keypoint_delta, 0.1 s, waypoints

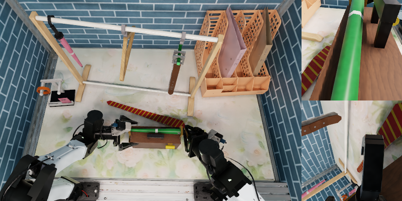R 147 752 177, -35 53 77, -2 82 -57, 39. L -65 800 180, 97 26 4, 6 -6 -100, 91. Camera 922, 0 92 38, 100 0 0

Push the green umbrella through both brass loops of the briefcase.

R517488470505501503507507497 L468487488495491479513481489
